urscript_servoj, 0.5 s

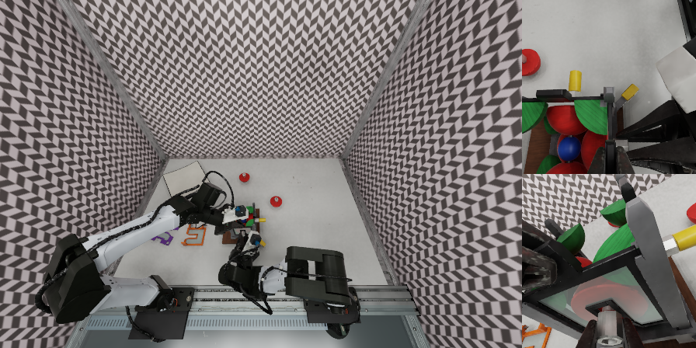R joints 82 109 41 33 70 65, 204 24 95, 97 14 -21, 2 -87 -50, 18. L joints -36 82 56 -32 34 44, 223 30 162, 2 -72 -70, -100 -1 -2, 7. Camera -45 -55 799, 63 1 -77, 0 -100 -1
servoj([1.4378, 1.9085, 0.7080, 0.5689, 1.2244, 1.1297]) # right
rq_move(204) # right
servoj([-0.6222, 1.4251, 0.9728, -0.5663, 0.5851, 0.7710]) # left
rq_move(235) # left

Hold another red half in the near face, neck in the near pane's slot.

servoj([1.4373, 1.9085, 0.7079, 0.5730, 1.2244, 1.1297]) # right
rq_move(241) # right
servoj([-0.6207, 1.4363, 0.9700, -0.5619, 0.5861, 0.7631]) # left
rq_move(255) # left
